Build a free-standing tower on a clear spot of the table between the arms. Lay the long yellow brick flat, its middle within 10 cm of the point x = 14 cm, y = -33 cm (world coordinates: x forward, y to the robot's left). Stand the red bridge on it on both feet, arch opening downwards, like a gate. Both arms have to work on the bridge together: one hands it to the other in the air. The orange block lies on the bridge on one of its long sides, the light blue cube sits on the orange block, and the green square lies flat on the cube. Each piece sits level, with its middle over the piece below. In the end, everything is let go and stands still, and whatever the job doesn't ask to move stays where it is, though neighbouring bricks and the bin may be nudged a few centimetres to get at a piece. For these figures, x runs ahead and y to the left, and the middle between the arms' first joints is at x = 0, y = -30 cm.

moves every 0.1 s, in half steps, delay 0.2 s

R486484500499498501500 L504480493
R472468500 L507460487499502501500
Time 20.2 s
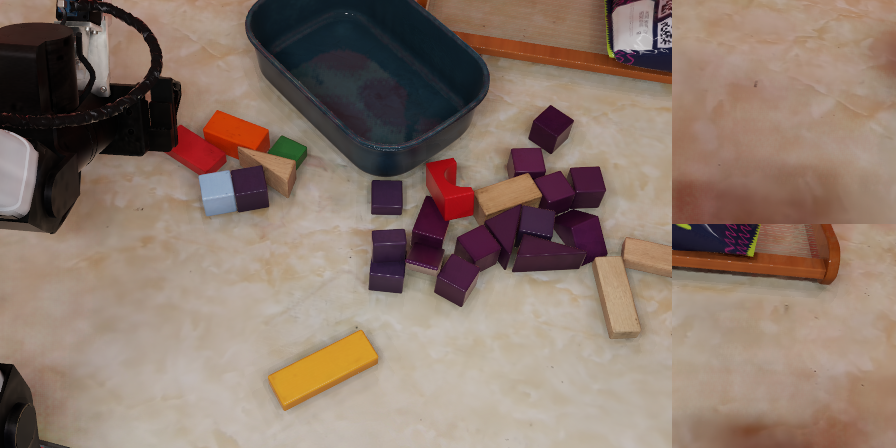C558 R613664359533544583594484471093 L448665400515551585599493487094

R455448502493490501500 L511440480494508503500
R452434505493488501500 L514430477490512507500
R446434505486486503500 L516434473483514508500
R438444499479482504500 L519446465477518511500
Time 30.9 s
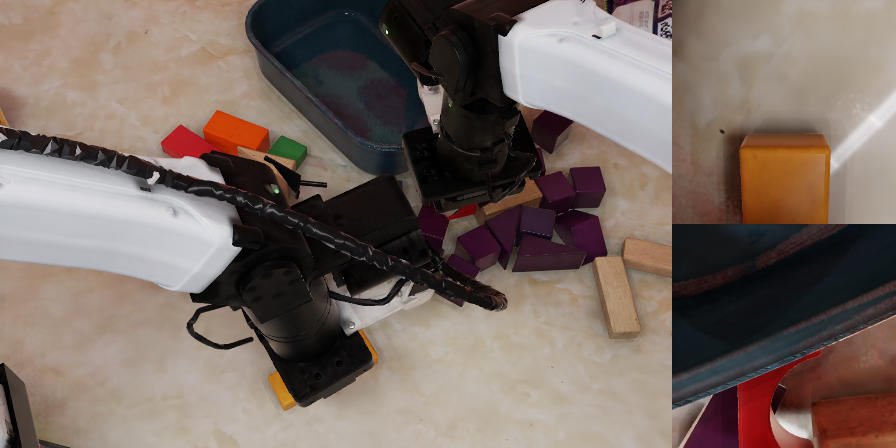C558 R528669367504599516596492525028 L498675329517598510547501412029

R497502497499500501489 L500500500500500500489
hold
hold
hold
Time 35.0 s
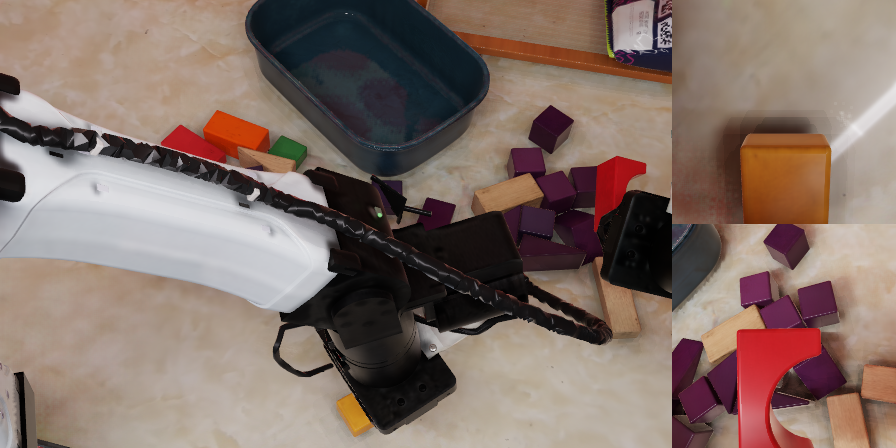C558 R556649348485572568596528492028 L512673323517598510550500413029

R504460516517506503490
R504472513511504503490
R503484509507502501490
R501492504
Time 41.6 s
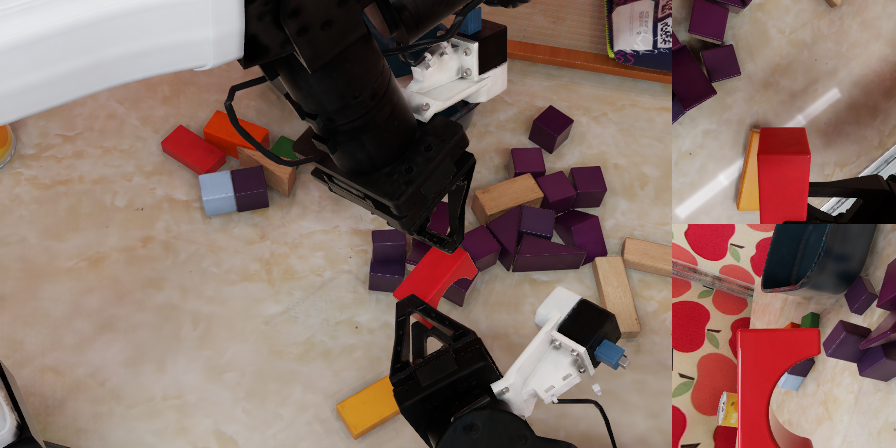C558 R513647328471523593541591490028 L517634337539592492564467431049

L517542500
L516536499
L514540497
L513542496500498506500
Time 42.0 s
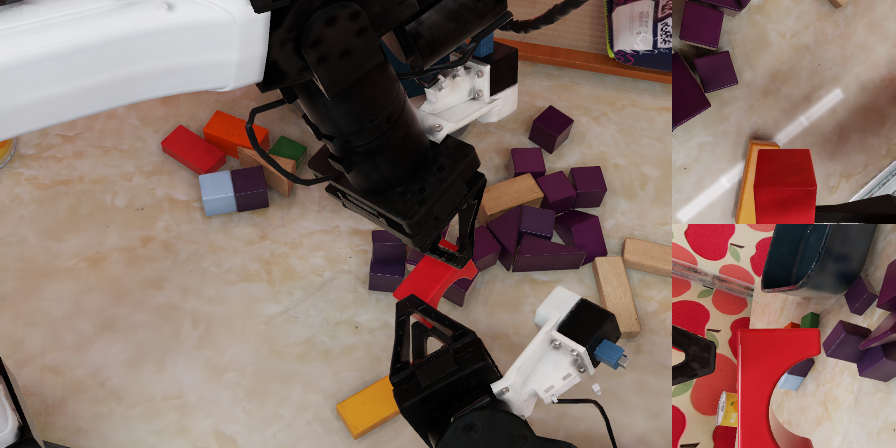C558 R513647328471523593542590491028 L518637337540591493564467430049

L510538496499498507500
L510536496499498507500
L511536497499498507500
L509536497499498507500
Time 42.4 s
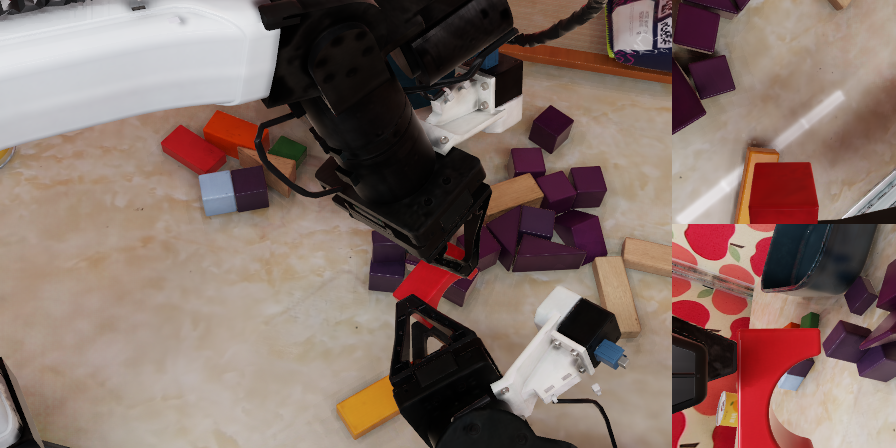C558 R513647328471523593542590491028 L520640337540591493564467430049

L504534496497498506500
L503528497497498506500
L503526497497500506500
L503522497497500506500
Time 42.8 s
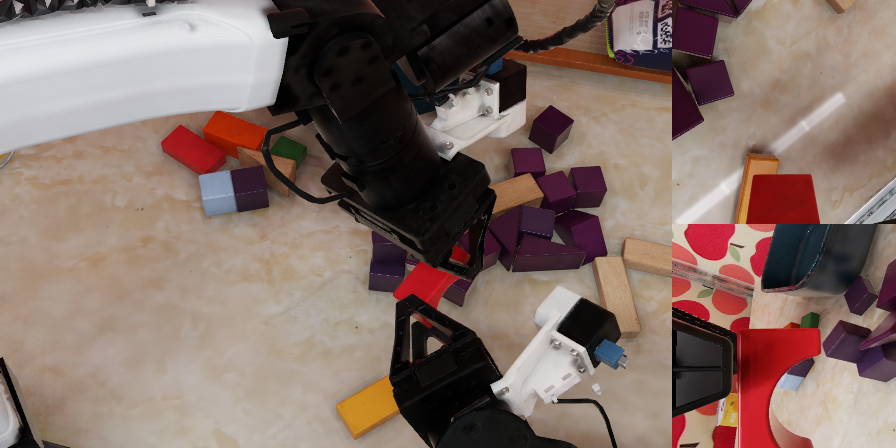C558 R513647328471523593542590491028 L520641337540592493564467430049

L503522497497500506500
L501520496497500506500
L501514496
L500508497500500503466
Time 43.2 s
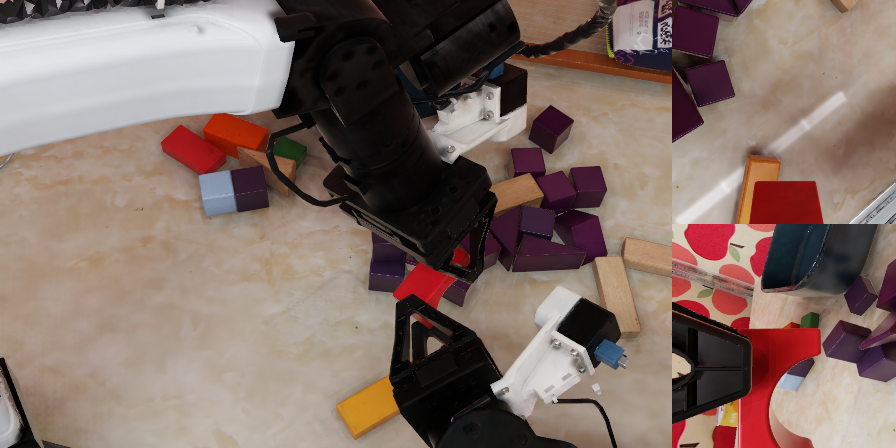C558 R513647328471523593542590491028 L520643337539592493564467431049

L499502499501500501466
L500500500501498501481
L499500501500500500489
L499500499500500500489
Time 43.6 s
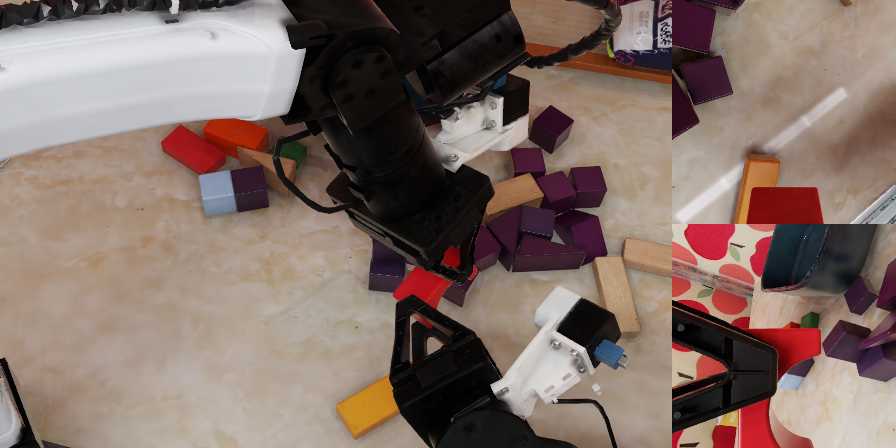C558 R513647328471523593542590491028 L521644336538592492564468431027

L499500499500500500489
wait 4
R500498500499500501518
R500498500499500501518
R500498500500502500512
L501496501
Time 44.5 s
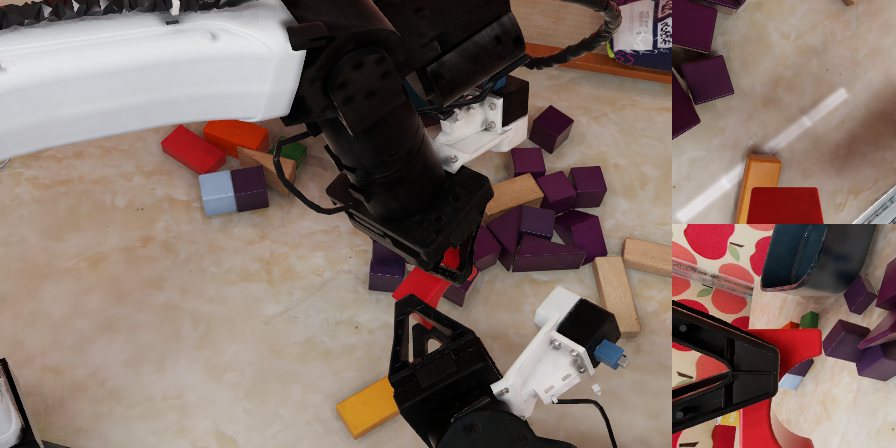C558 R513647328471523593542590491044 L520645336537593492565468431027

L501496501
L501496501
R509490477 L501496501
R517484455 L501496501
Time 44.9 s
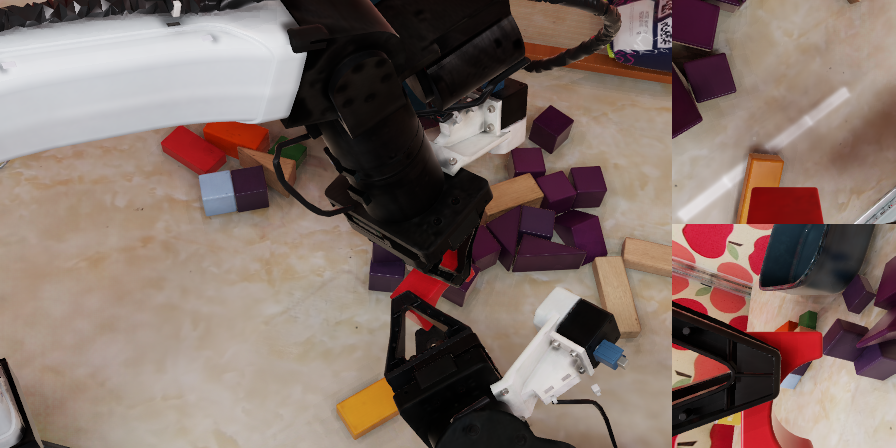C558 R513648328471524593543590490044 L520645336537593492565469431027

R534476441496494501500 L493486496500502503490
R557480438492492500500 L482476490503504506490
R574490450486488494500 L479496476506510517490
R574504455483484489500 L480518463511518526490
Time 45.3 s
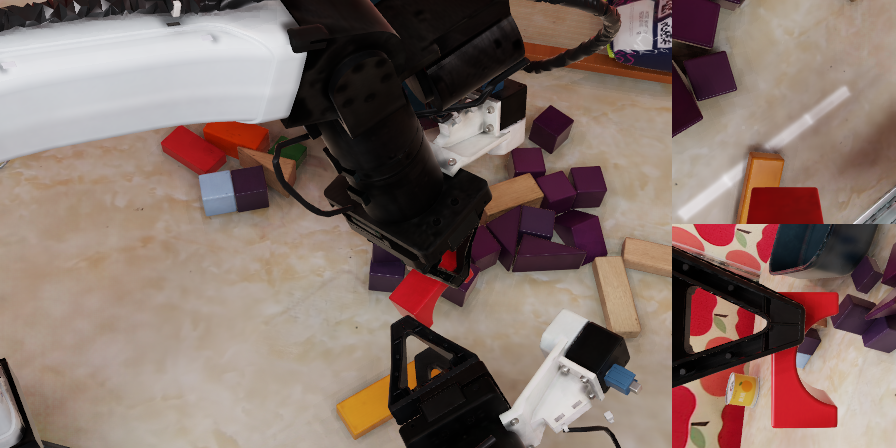C558 R515642319465523591539592492044 L519644336535593492565469431027

R574518464480480483500 L482542456514524531490
R571528464479476479500 L482560462514524537490
R570532465478472477500 L480576474515522541490
R570536468478472477500 L479582481514522543490
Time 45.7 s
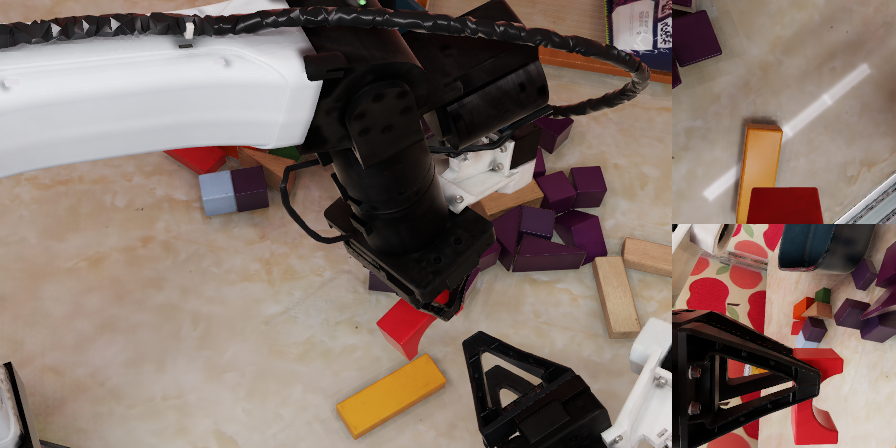C558 R526636313456526586536593490044 L518648328524597493560479423027

R550542474480478474500 L480560491512516533490
R540542472483476474500 L482552498511512526490
R531536472485476476500 L483544503508510520490
R536512476487480487500 L484546501507510518490
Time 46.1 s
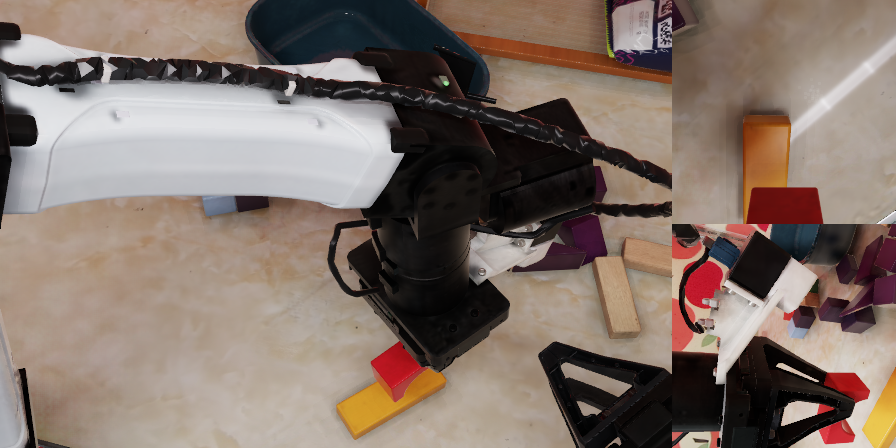C558 R535637310450535579541590486044 L517657325509600497555493417027

R527502479490480490500 L486546500506510517490
R513502482493482490500 L489534500506508514490
R509502483494484491500 L492526500504506510490
R507496482496484496500 L493524501503504509490
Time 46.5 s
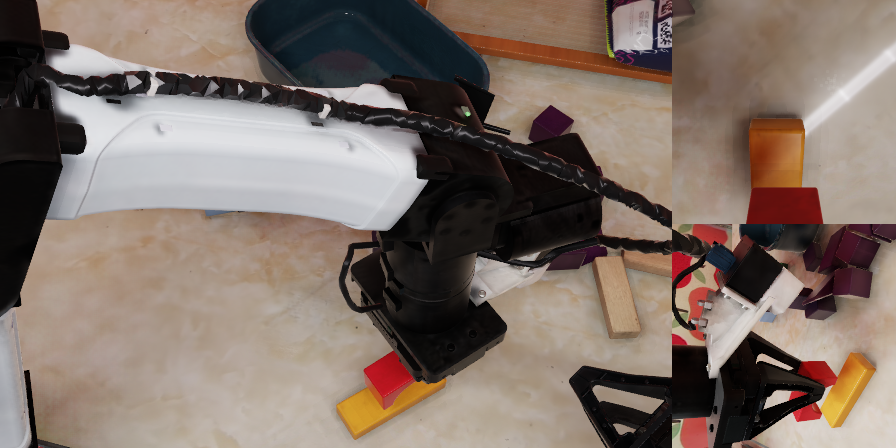C558 R541638308448541575546587484044 L516662325503600499553498415027

R511488486497488500500 L491526503501502507490
R513484487499488501500 L490528501501502507490
R510486487497486500500 L490528501501502507490
R507488487499486499500 L490526501501502507490
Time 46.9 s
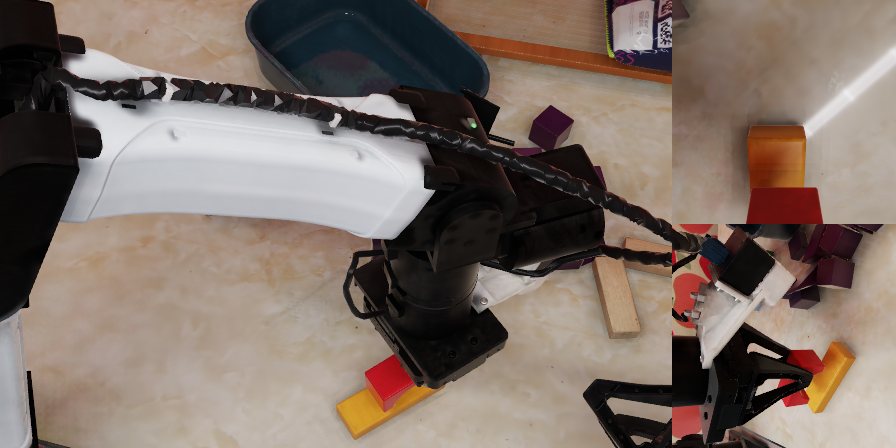C558 R544639306446545571548586482044 L516664325502600500552498415027

R500488489500488500500 L493522501501502507490
R494488489501488501500 L490518501501502507490
R493486493503492503500 L490516501501502507490
R496482496506494503500 L490514501501502507490
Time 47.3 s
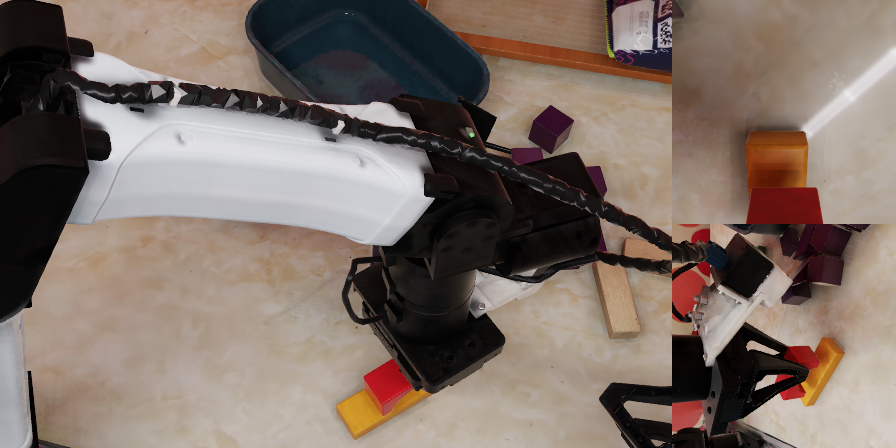C558 R545640305444548568550585482044 L517665325503600500552498415027

R496480499507496504500 L490514501500502508490
R497480500507496504500 L492512500500502508490
R497482500504498504500 L492508500500502506490
R497486500 L493502499
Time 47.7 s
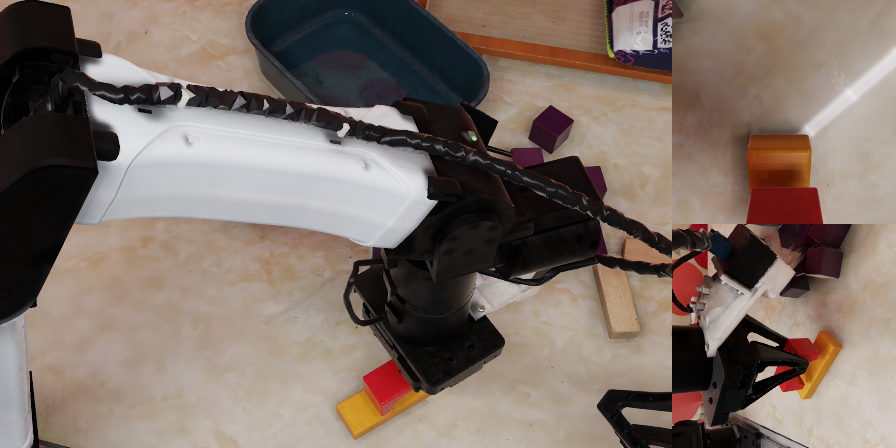C558 R545639305443547567550585483044 L516667325501600500552500414027

R499492501 L496498499
L496498499
L499496499
L499496499
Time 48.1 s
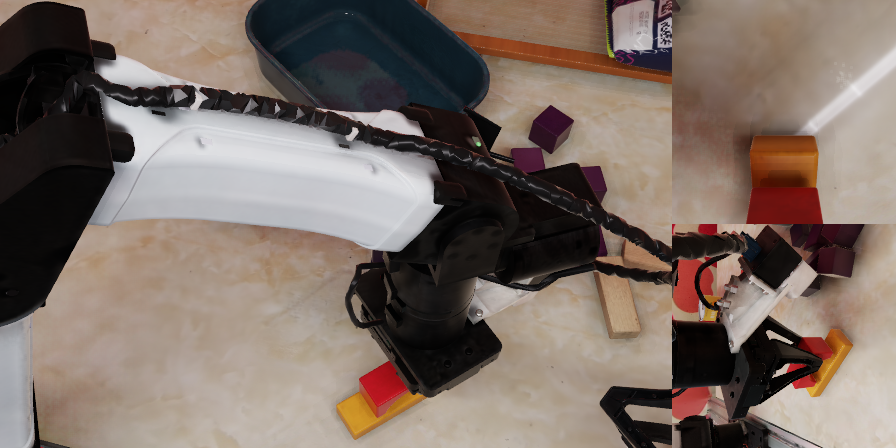C558 R545637305442546567549585484044 L515668325499600500551501414027

hold
hold
hold
hold
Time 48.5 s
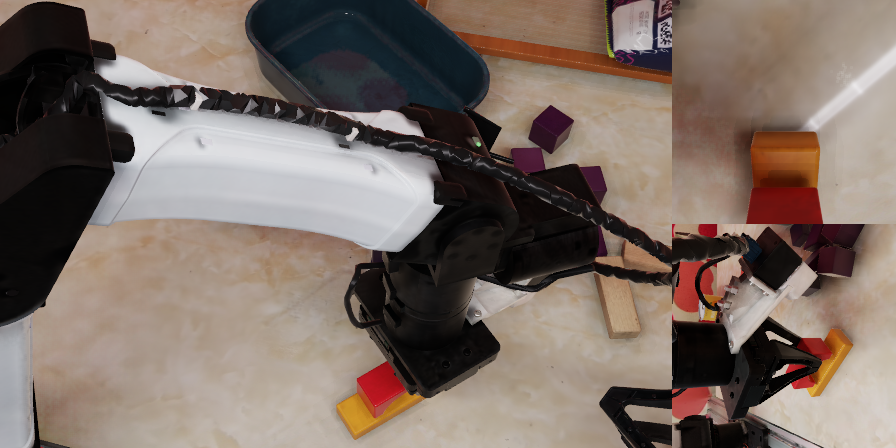C558 R545637305442546567549586484044 L515668325499600500551501414027

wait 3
L503504500
L504512501
L504512501
L504510501
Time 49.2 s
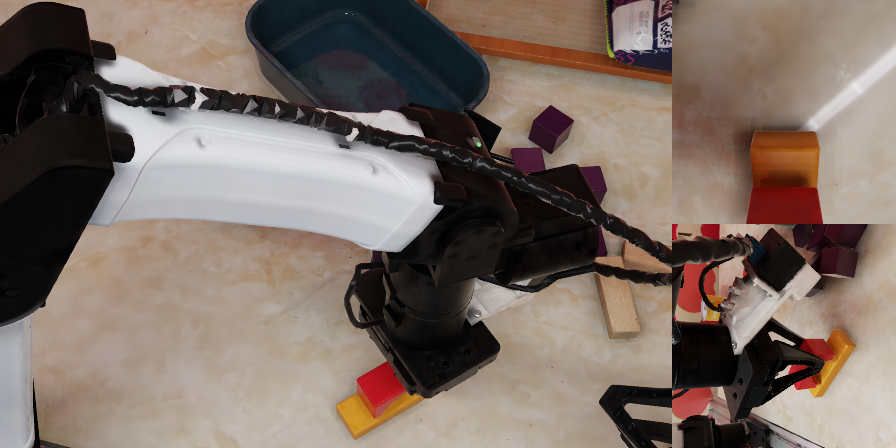C558 R545637305442545568549586485044 L515668325499600500551501414027

L506508503
L504506501
L504506501
L504506501
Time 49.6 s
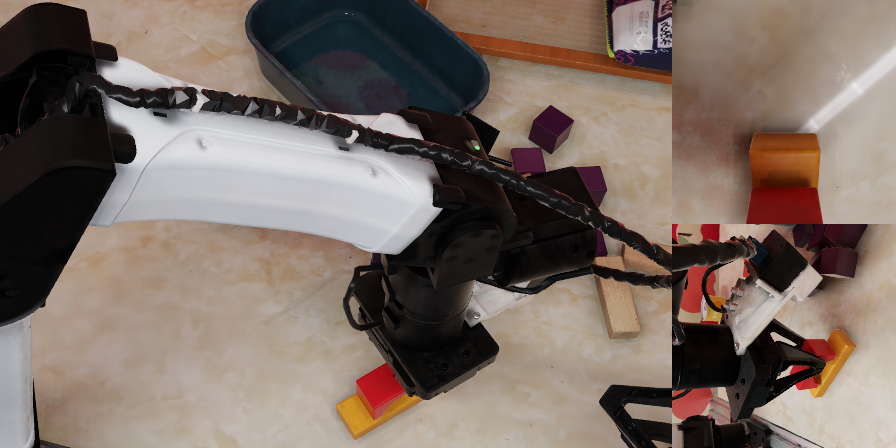C558 R545637305442545568549586485044 L515668325499600500551501414027

L504506501
L501506501
L500506500500500500521
L499504501499500501521
L500504500499500501515
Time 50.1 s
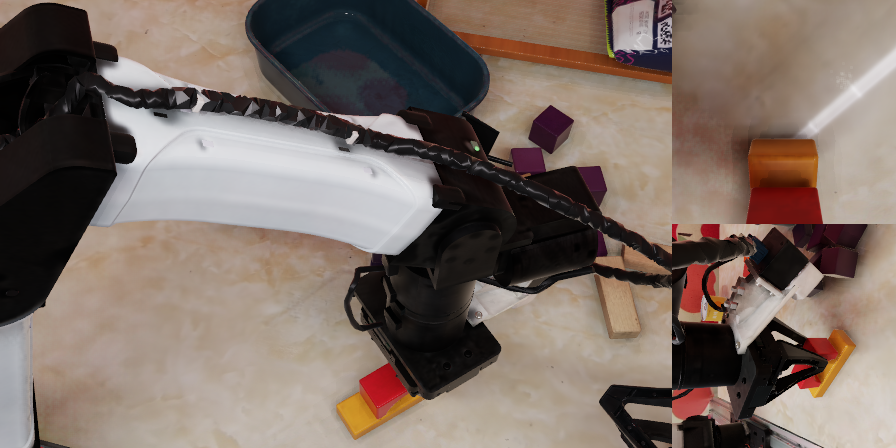C558 R545637305442545568549586485044 L516669325500600500551500414032

hold
hold
hold
L500474500
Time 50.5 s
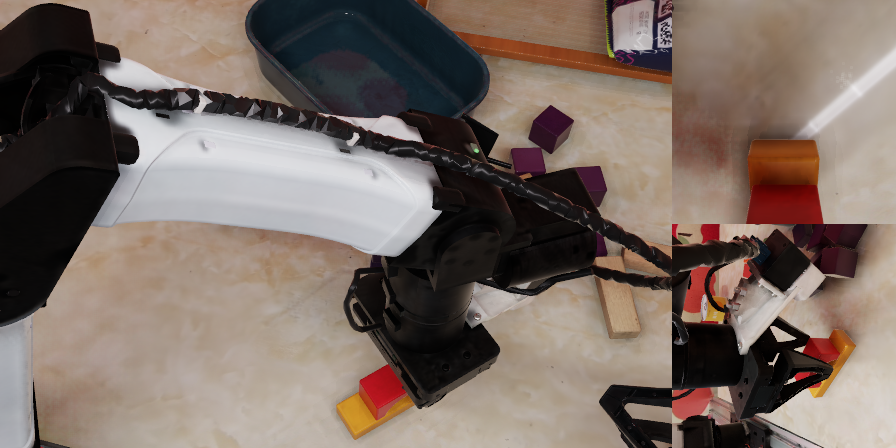C558 R545637305442545568549586485044 L515669325499600500551501414047

L501448501
L494416514500512497500
L483394525501524493500
L460410545501532493500
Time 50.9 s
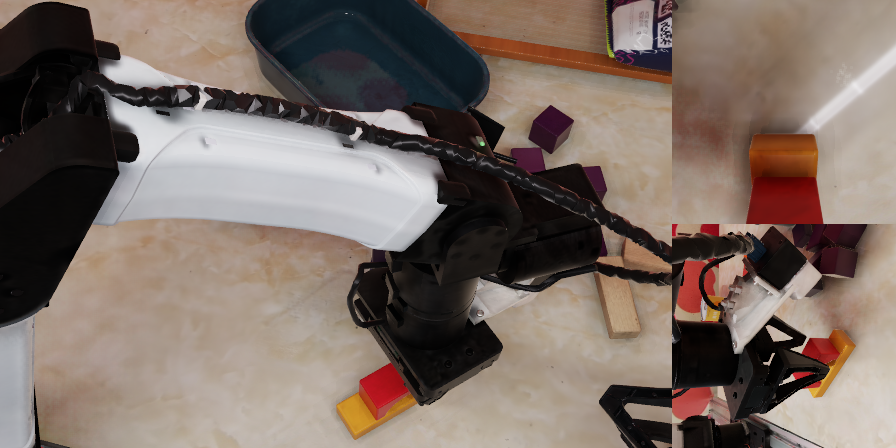C558 R545637305442545568549586484044 L516664326499600500548501412047

L446432562500534492500
L449458556500532494500
L449474556500534494500
L449482553499538493500
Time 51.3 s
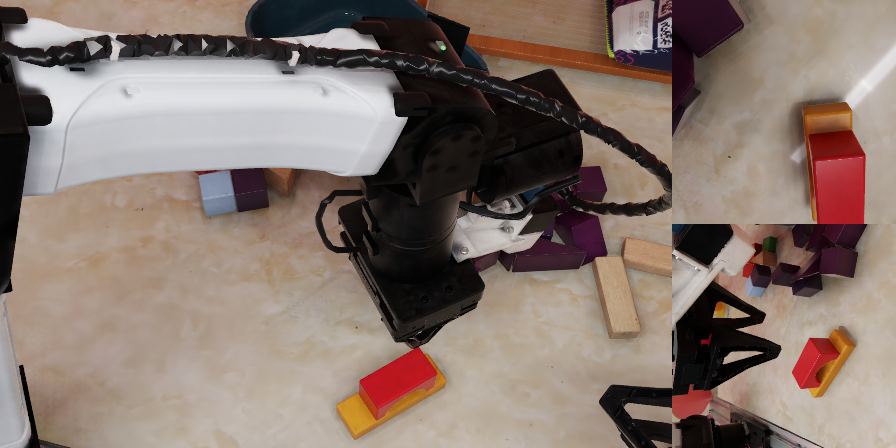C558 R545637305442545568549586484044 L511655336503600501539500408047

L456482543499534493500
L457478553500534489500
L457478553500538489500
L464480544500534489500
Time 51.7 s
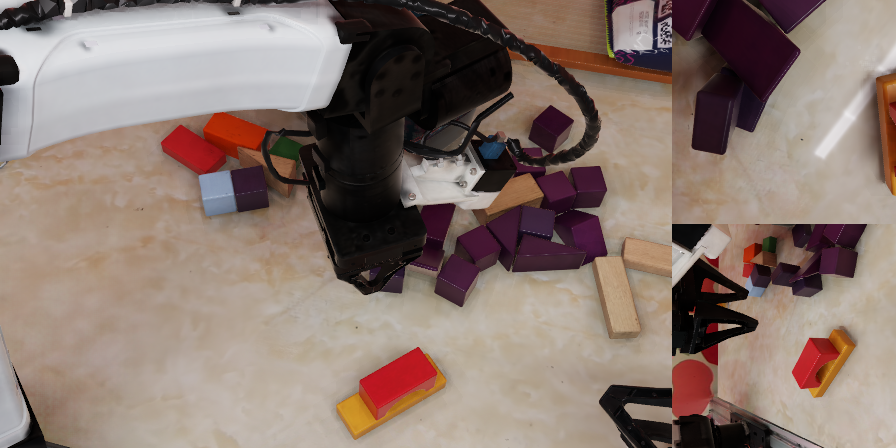C558 R545637305442546567549586484044 L502654346504600500524499403047

L460480551500536489500
L461478552502538487500
L469478545502534487500
L466476553502534487500
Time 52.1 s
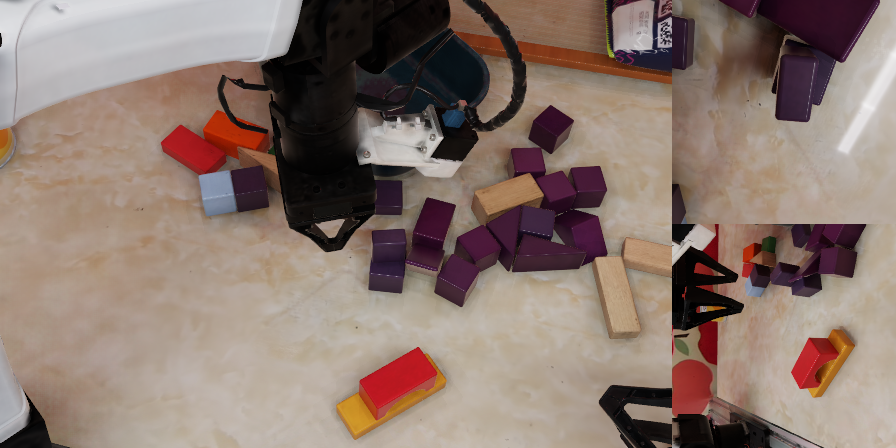C558 R545637305442546567549586484044 L496654354506600498512498401047

L468474556502538487500
L473478552500534489500
L467486555499536490500
L466490553496538490500
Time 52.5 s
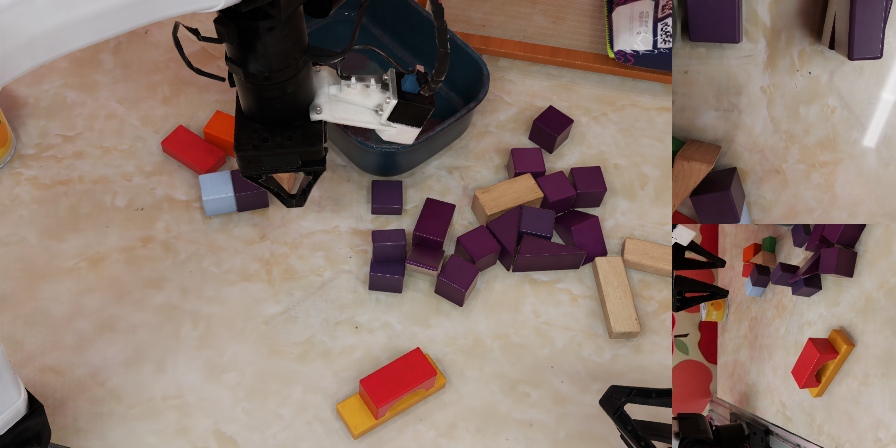C558 R545637305442546567549586484044 L489651365510599499499499400047

L467488549497536489500
L466488553497536489500
L466488553497538489500
L468488553497536489500
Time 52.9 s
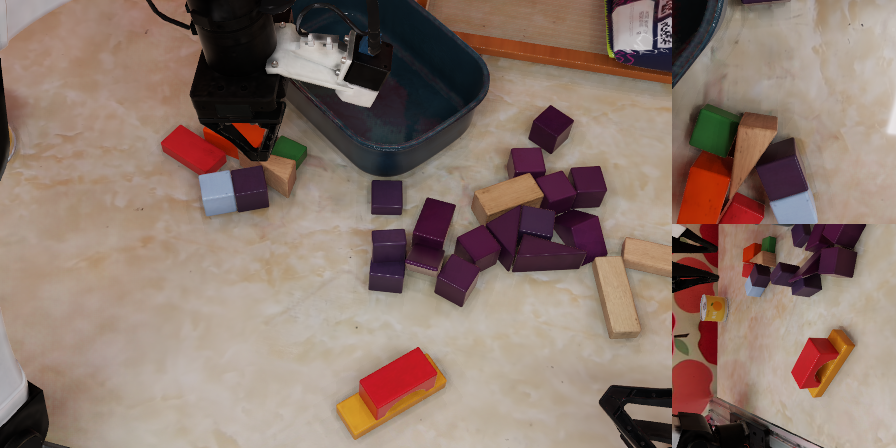C558 R545637305442546567549586484044 L482651375512599497484499401047

L470494546497534489500
L476496532496532490500
L483496525496528490500
L486496520494522491500
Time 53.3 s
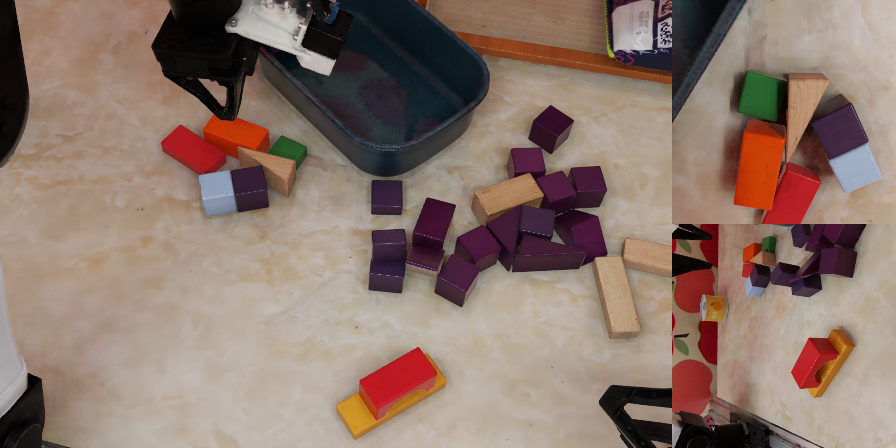C558 R545637305442546567549586484044 L476651385514599496470500405047

L490494515494518491500
L494494506496512493500
L499498501496510493500
L500502500496508493500
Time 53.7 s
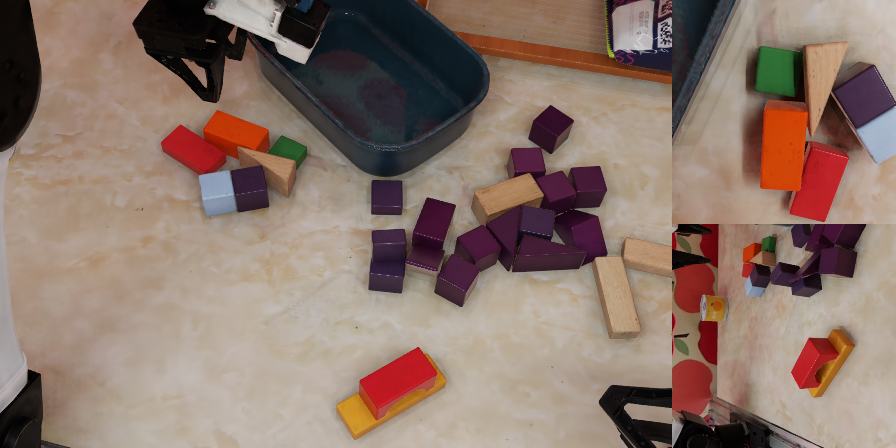C558 R545637305442546567549586484044 L473652390515599494461500408047

L500506503496506493500
L500508506496506493500
L500508508496506493500
L503504509497504491500
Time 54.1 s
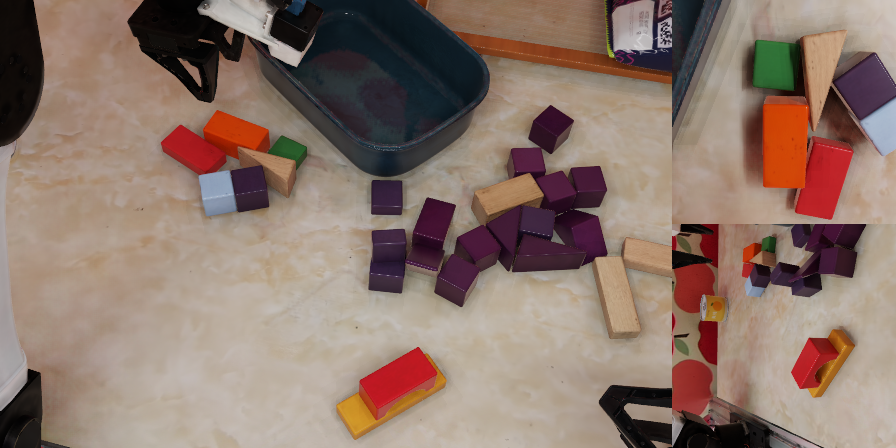C558 R545637305442546567549586484044 L472654390515599492458499409047

L504498504499502493500
L504494501499500493500
L507492501499500493500
L507492501499500493500
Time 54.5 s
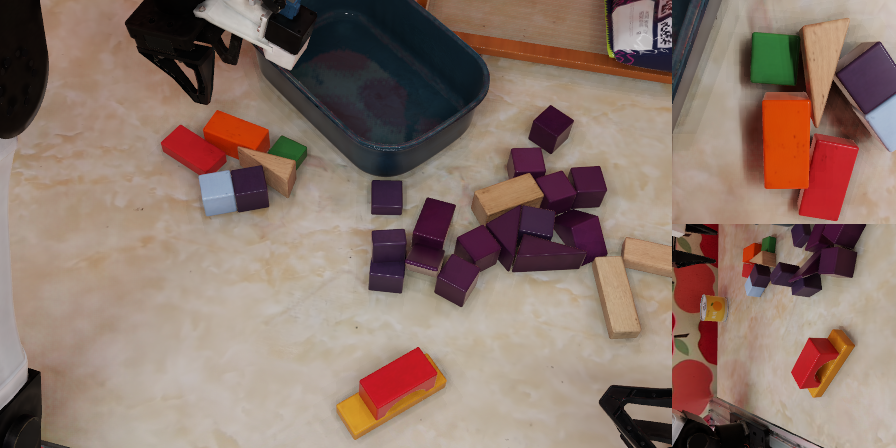C558 R545637305442546567549586484044 L471655391515598491456499410047

L507492501499498493500
L504494499
L503498497
hold
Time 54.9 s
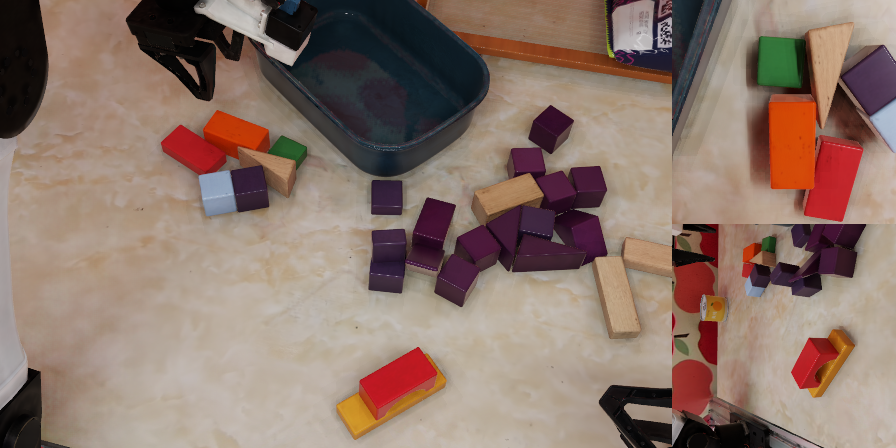C558 R545637305442546567549586484044 L472654391518598492456500410047

hold
hold
hold
hold
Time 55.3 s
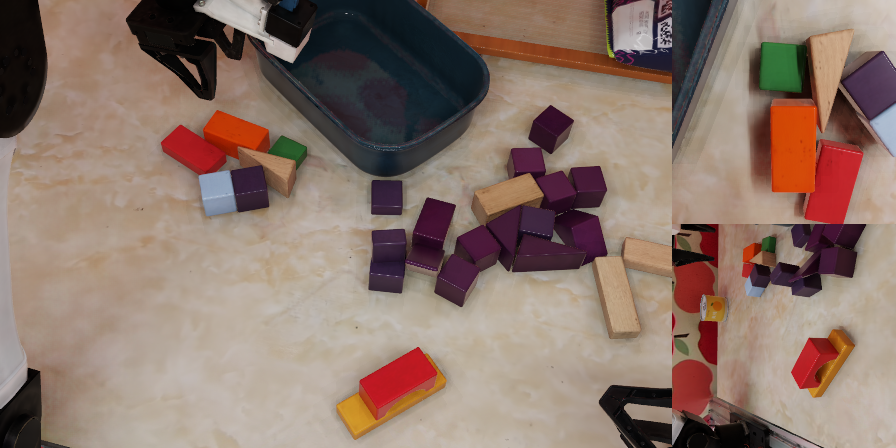C558 R545637305442546567549586484044 L472654391519598491456500410047

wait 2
L501520496
L503540492
L506560489
L510560493
L511550503507498499500
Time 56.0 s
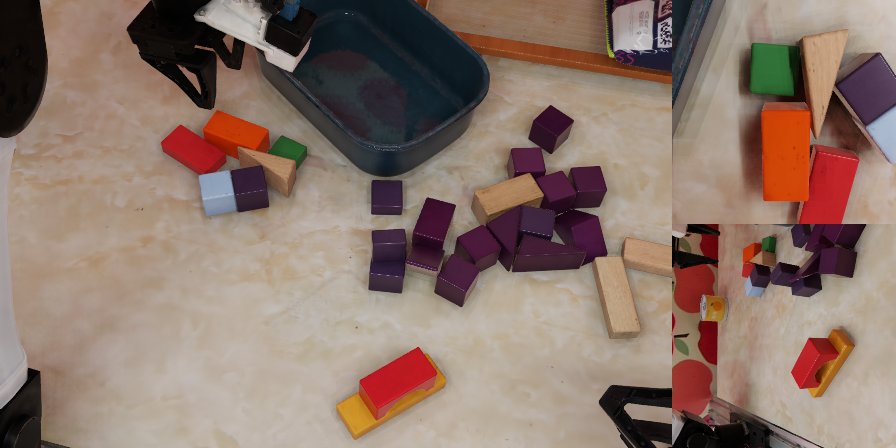C558 R545637305442546567549586484044 L472660389518598488457496410047

L513532507509498497500
L514530506507500499500
L516526504507500499500
L514528500
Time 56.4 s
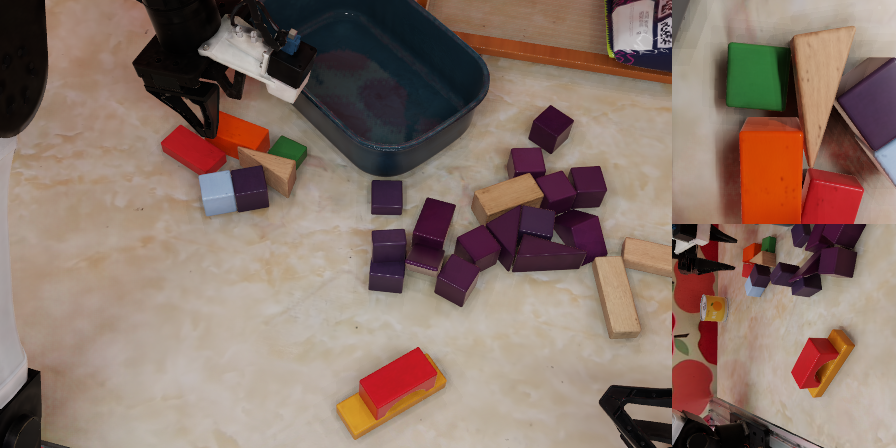C558 R545637305442546567549586484044 L472665389518598489458498409047

L511528497
L510526499
L510526499
L510528499
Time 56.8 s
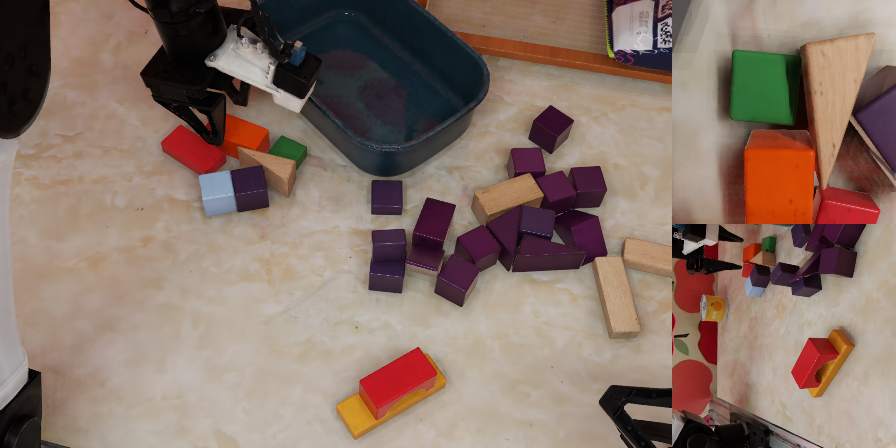C558 R545637305442546567549586484044 L473668389519598491458500409047

L510526496
L509520497
L507514496
L506510497
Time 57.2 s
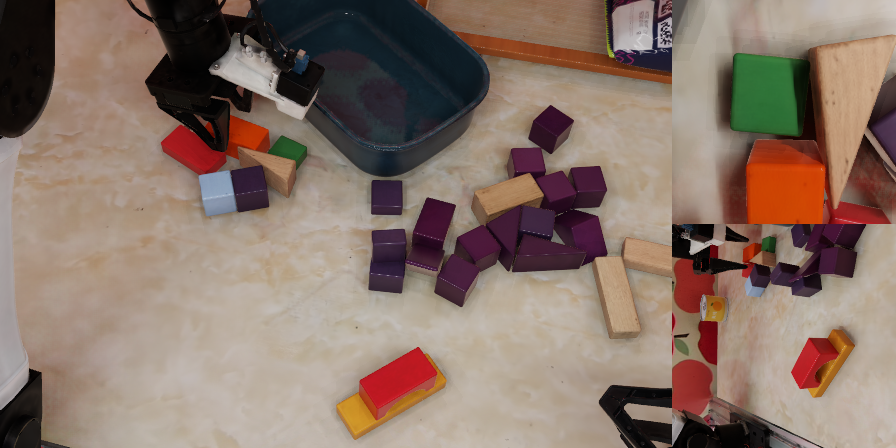C558 R545637305442546567549586484044 L474671389519598491458500409047

L506510494
L504510493
L504510493
L504506496
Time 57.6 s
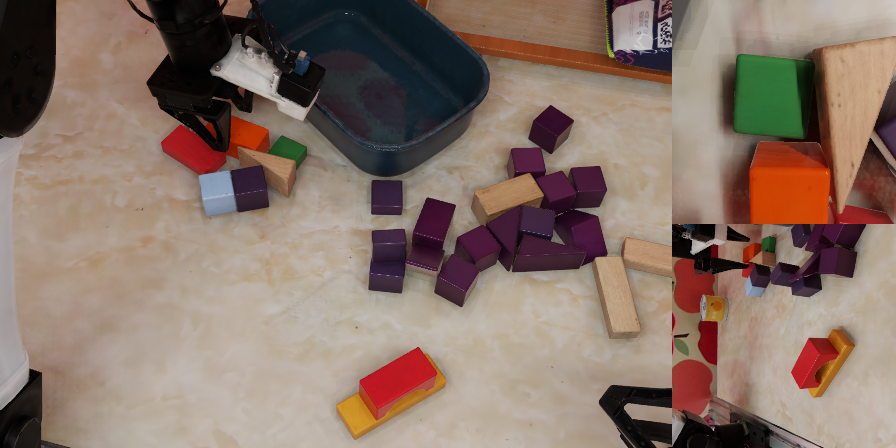C558 R545637305442546567549586484044 L474671389519598492458500409047

hold
L501500501500500500470
L500500500500500500470
L499500499499500501483
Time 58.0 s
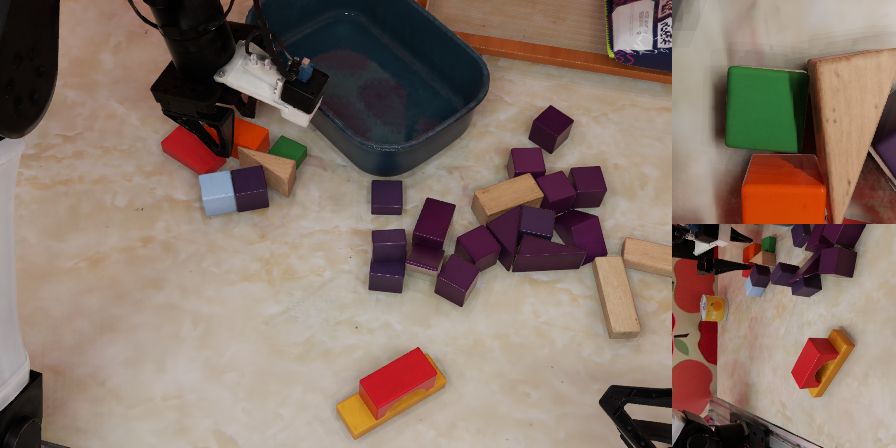C558 R545637305442546567549586484044 L475672389519598491457500410034

L499500499499500501489
L499500499499500501489
L499500499499500501489
hold
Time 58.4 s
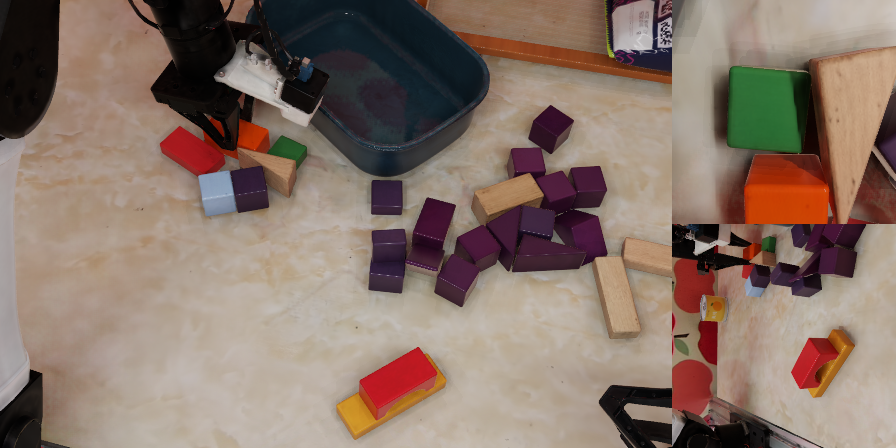C558 R545637305442546567549586484044 L475672389519598491457500409028

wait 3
L499472499
L499446499
L501402496503488500490
L504372490503474500490
L517380463503466500490
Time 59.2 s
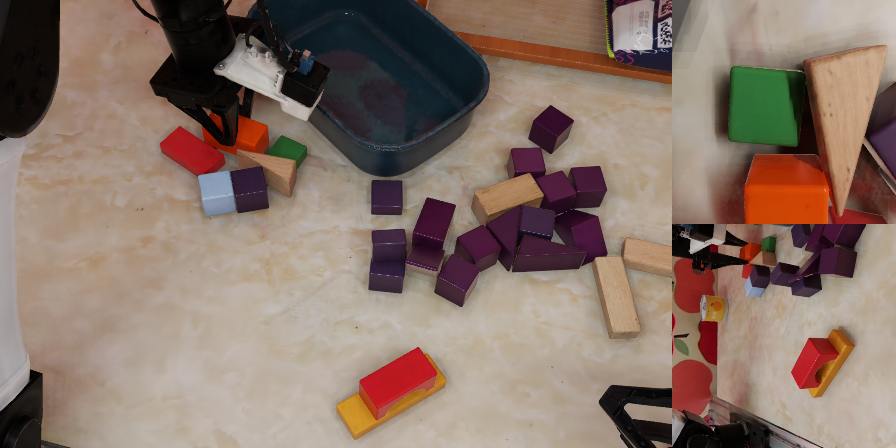C558 R545637305442546567549586484044 L475668389518598490458498409028

L529396441504464499490
L536422423504464499490
L537452415501464499490
L537470421503462500490
